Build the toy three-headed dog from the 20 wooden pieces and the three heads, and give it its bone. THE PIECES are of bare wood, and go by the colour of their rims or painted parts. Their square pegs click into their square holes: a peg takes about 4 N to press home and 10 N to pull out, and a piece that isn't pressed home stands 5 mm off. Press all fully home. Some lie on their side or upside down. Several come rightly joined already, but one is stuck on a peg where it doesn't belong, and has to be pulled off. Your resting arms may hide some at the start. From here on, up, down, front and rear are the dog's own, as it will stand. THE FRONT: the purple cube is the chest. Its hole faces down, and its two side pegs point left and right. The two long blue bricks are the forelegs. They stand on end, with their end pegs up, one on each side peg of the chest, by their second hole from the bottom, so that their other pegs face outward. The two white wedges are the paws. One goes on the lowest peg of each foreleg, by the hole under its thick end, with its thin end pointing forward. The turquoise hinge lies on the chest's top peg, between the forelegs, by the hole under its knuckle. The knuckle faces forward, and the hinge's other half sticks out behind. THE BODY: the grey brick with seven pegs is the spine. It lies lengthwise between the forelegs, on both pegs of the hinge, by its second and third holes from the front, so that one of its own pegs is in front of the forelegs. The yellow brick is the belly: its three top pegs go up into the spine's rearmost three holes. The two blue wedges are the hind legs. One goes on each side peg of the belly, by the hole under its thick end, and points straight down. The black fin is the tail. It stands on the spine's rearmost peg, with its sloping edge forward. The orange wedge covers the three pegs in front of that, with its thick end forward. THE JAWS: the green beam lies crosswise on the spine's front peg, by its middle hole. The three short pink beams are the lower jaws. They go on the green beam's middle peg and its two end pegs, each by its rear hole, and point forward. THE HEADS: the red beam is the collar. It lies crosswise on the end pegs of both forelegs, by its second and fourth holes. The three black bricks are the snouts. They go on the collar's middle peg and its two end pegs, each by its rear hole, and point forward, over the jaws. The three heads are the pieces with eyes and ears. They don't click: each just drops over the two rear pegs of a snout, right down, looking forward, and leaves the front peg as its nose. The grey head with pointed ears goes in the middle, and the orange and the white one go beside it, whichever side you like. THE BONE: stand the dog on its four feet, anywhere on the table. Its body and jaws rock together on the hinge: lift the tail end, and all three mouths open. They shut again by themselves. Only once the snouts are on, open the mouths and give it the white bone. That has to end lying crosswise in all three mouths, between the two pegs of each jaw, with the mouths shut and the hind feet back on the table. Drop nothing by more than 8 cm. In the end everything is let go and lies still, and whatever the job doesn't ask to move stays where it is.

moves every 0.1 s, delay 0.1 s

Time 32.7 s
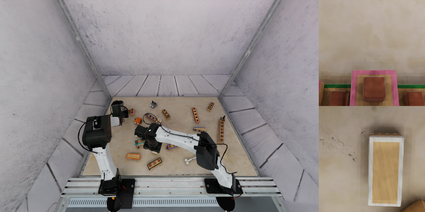C549 R489679309496600502596505473057 L421685394494558581600499508031

R510497494498501495500
R509496494499501496500
R506497496499501497500
R504497498
R502497500
